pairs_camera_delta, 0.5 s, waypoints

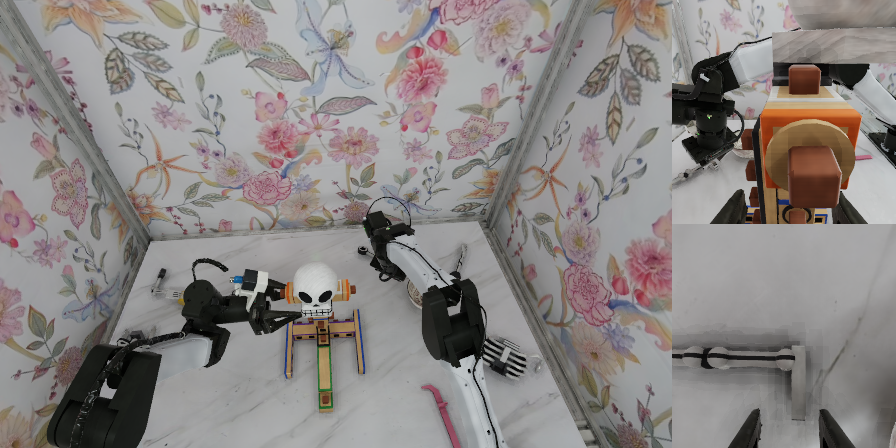R 170 138 1012, 27 40 88, 83 37 -42, 36. L -84 166 737, 100 -10 -1, 6 72 -69, 54. Camera 866, -2 -70 -72

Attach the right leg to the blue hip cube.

R: position x=+10 y=+10 z=+14 rotation rx=-0.6 ry=+1.3 rz=-1.6 grip=-1 | L: position x=+0 y=+0 z=+0 rotation rx=+0.1 ry=+0.1 rz=+0.1 grip=-1
